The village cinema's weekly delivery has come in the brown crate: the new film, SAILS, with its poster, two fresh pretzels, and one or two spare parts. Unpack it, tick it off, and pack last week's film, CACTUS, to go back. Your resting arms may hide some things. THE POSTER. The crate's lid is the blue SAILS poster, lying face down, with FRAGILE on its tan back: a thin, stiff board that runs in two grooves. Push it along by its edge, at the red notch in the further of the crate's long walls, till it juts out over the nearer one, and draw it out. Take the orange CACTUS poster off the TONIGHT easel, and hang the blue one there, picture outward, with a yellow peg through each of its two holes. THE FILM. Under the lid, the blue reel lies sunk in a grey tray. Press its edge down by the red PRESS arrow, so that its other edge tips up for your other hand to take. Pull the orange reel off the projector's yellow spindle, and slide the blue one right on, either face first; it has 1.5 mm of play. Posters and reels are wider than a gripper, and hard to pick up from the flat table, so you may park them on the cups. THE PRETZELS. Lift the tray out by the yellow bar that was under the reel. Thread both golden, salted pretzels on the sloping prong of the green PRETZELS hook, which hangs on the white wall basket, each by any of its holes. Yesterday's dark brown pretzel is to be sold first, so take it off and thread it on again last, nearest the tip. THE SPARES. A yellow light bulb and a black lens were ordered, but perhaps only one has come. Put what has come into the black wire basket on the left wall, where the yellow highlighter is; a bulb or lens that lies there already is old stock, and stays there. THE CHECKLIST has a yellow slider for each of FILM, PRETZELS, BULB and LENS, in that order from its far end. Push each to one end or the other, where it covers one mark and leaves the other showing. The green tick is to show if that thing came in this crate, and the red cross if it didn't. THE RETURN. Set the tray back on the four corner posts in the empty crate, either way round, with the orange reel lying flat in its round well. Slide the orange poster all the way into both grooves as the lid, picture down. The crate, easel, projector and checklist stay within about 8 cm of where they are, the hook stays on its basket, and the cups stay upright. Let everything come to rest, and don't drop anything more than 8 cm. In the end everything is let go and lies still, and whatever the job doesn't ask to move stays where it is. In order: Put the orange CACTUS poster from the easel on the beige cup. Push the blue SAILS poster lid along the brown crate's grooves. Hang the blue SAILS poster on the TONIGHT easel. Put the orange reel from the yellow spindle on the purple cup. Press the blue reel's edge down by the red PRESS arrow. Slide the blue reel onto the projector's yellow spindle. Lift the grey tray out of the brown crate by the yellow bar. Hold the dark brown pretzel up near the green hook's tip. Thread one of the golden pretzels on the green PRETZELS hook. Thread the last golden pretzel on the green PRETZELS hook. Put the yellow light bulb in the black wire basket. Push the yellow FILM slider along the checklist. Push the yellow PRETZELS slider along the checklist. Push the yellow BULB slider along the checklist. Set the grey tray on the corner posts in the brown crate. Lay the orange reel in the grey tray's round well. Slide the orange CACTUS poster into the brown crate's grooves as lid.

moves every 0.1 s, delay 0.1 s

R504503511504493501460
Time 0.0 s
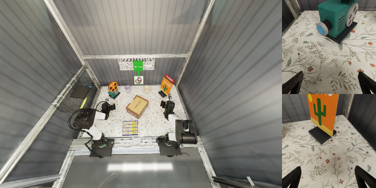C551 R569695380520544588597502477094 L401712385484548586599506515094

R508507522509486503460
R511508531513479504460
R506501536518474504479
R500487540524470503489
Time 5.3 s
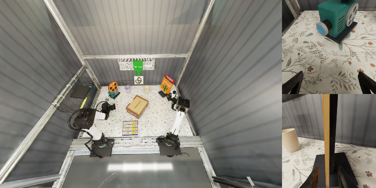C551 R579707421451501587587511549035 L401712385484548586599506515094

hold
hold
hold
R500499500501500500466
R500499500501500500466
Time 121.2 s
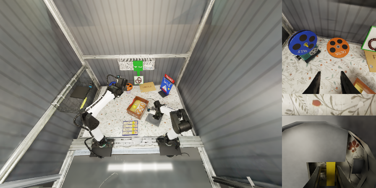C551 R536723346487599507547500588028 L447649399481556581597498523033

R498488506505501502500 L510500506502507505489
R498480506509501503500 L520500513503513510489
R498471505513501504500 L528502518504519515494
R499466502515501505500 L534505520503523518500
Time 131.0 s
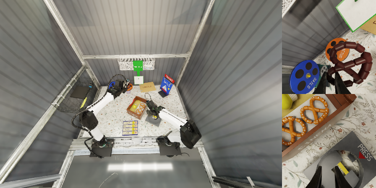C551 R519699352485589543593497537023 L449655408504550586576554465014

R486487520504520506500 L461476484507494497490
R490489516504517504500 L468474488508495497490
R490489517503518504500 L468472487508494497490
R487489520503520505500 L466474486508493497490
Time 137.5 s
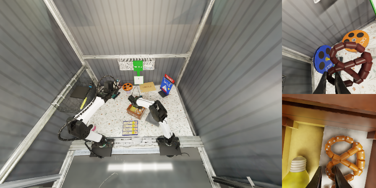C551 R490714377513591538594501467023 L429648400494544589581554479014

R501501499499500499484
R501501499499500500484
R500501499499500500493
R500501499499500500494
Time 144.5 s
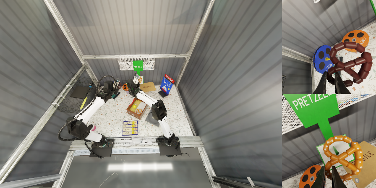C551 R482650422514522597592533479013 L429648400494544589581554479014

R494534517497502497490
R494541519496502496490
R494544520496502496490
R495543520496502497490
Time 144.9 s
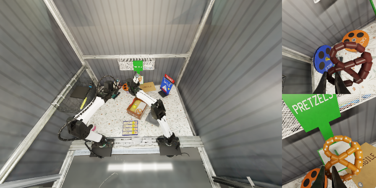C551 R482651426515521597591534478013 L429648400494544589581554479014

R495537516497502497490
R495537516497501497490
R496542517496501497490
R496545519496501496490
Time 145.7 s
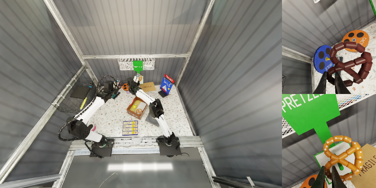C551 R484655432519520596590535475013 L429648400494544589581554479014

R490539512496499497490
R491537509496499497490
R490537508496499497490
R490537506495499496490
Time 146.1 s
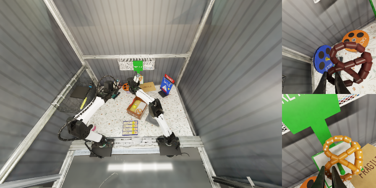C551 R484655434520519596590535475013 L429648400494544589581554479014

R490536506495499496490
R491537505495499496490
R492537504495499496490
R492535504495499496490
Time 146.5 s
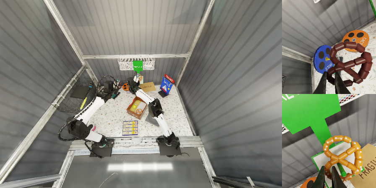C551 R484656434521519596590536474013 L429648400494544589581554479014

R492532502495499496490
R493532501494498496490
R493531500493497496490
R493530500493497495490
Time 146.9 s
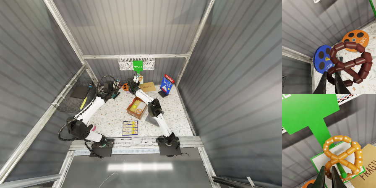C551 R484656435522517596589537473013 L429648400494544589581554479014

R493529499493497495490
R493529499493497495490
R493529499492497496490
R493529499492496496490
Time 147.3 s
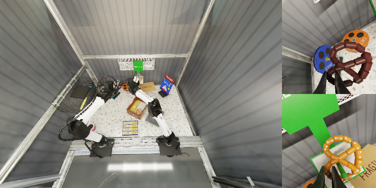C551 R484657435523516596589537473013 L429648400494544589581554479014

R493529499492496496490
R493529499492496496490
R493529499492496496490
R493529499492497496490
R493529499492497496490
R493528499492497496490
R493528499492496496490
R493528499492496496490
R500500500500500500490
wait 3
R500501500500500500514
R500501500500500500510
R500501500500500500507
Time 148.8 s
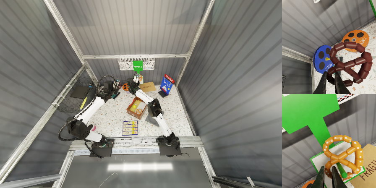C551 R482661436521519596590534474023 L429648400494544589581554479014

R504486498503502502500
R507466498507503505500
R508459498509503506500
R507457494509503506500
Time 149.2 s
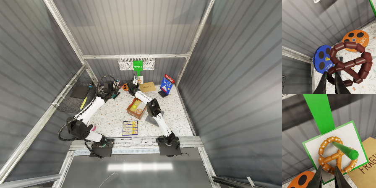C551 R481668436520523595592530473022 L429648400494544589581554479014

R507455490508502506500
R506457482506501505500
R504464477503499503500
R501476468498498503500
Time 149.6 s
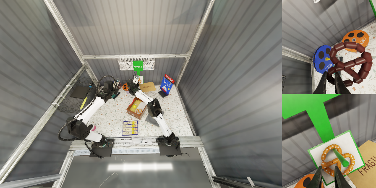C551 R482659432520520596591533474022 L429648400494544589581554479014

R500487463494497503500
R501501458488497504500
R503510456484498504500
R504514461483498504500
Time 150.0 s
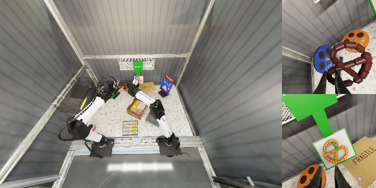C551 R481657421516528595590535475022 L429648400494544589581554479014

R505521460481498504500
R506527458479498504500
R506525463481499503500
R505525461480498504500
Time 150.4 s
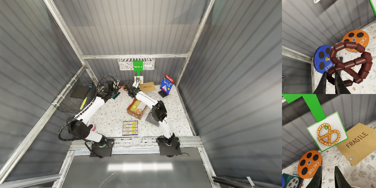C551 R481663410512544589589535470022 L429648400494544589581554479014

R504525458479498505500
R505522462481499504500
R505521459480499504500
R505523456479498504500
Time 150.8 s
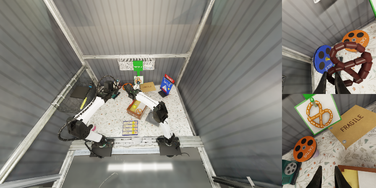C551 R480669400508559580588534466022 L429648400494544589581554479014

R506520462481498503500
R506521459480498504500
R505523457479499505500
R505522459480499504500
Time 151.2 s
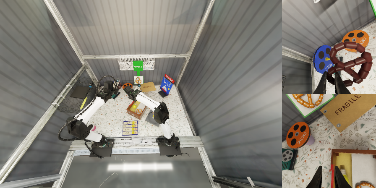C551 R480675390503573569586533462022 L429648400494544589581554479014

R504522457480498504500
R504523455480497503500
R506525452478497503500
R506525451478497503500
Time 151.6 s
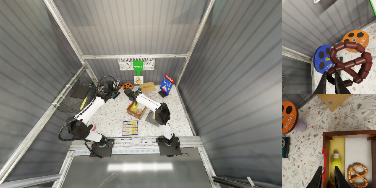C551 R480682379498584555586529458022 L429648400494544589581554479014

R507529453478497502500
R507531456478497501500
R506526464482498500500
R505525474485499498500
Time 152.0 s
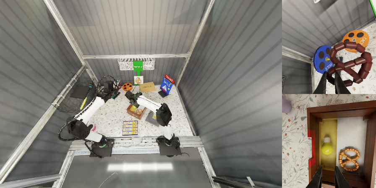C551 R481690368494592538586524455022 L429648400494544589581554479014

R505525481488499496500
R506527485489499495500
R507526487491499494500
R508530488491500492500
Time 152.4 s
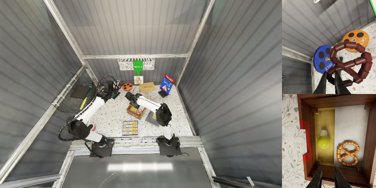C551 R480692366492594533586523454022 L429648400494544589581554479014

R508531490491500492500
R508531491491500491500
R508528491492499492500
R508526491492499492500
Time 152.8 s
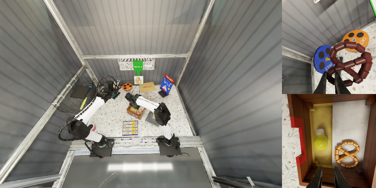C551 R480697365495595530586519453022 L429648400494544589581554479014

R508523491493499493500
R508525491493499492500
R508523492493499493500
R508520492493500493500
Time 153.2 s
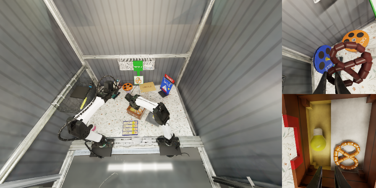C551 R480699365497596529587517453022 L429648400494544589581554479014

R508517492494499494500
R508515492494500494500
R508514492495500495500
R508514492495499495500
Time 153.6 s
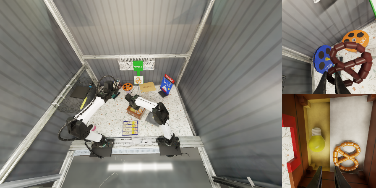C551 R480700365498596528587516453022 L429648400494544589581554479014

R507512493495499495500
R506510494496500496500
R505507495497500497500
R503502498
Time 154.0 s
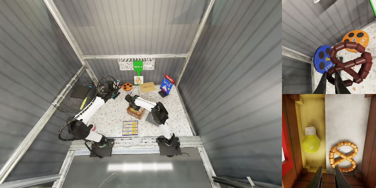C551 R482703363501597524587510453022 L429648400494544589581554479014

hold
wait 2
R500506500499500499500
R500511500498500498500
R500517500498500497500
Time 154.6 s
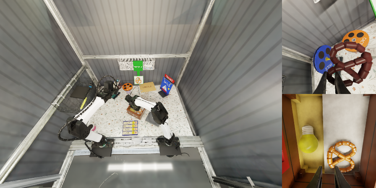C551 R482704363502597523588509453022 L429648400494544589581554479014

R500520500497500496500
R499515500498500497500
R498512501
R497508502499500499500
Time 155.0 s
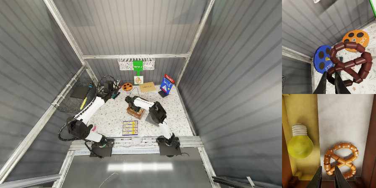C551 R483710362506598519588504452022 L429648400494544589581554479014

R497506502
R497508502500500499500
R496507503500500499500
R496505503
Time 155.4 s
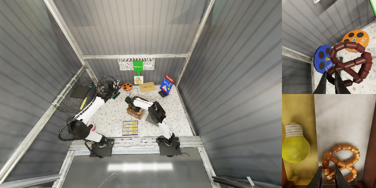C551 R483712362508598518588502452022 L429648400494544589581554479014

R496506504
R495509504500500499500
R495509504
R496509503
R496508501
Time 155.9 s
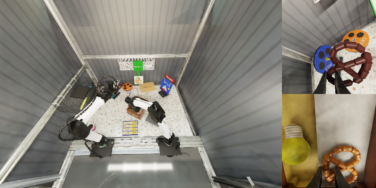C551 R483713363509598519588501452022 L429648400494544589581554479014

R496507501
R496507501
R496507501
R496507501
R496507501
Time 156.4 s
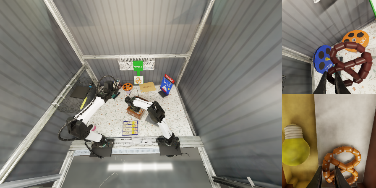C551 R483713363510598518588500452022 L429648400494544589581554479014

R496506501
R496506501
R496506501
R496506501
R496506501
R496506501
R496506501500500501484
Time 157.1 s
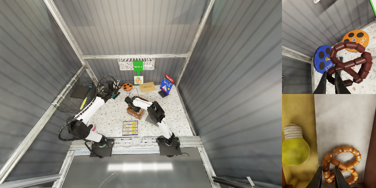C551 R483713363510598518588500452022 L429648400494544589581554479014

R496506501500500501484
R498506500499500500494
R499505499499500500495
R499505499499500500495
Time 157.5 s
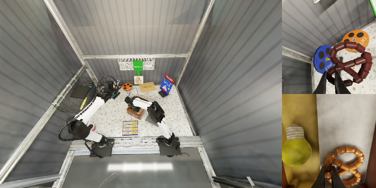C551 R482713363509598518588500452012 L429648400494544589581554479014

R499505499499500500495
R498501499500500501490
R498495499501500502490
R498486499503500504490
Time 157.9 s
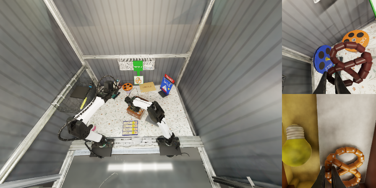C551 R482713363509598518588501452012 L429648400494544589581554479014

R499476499504500506490
R499466498506500508490
R499457498507500509490
R500447499509499510490
R501440502510499510490
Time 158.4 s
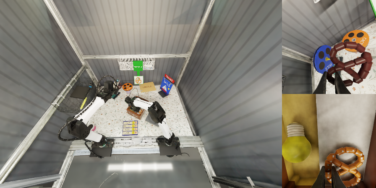C551 R482710362506598520588505453012 L429648400494544589581554479013

R506436505513496508490
R510435507515494504490
R510436516518490499490
R510438525521487494490
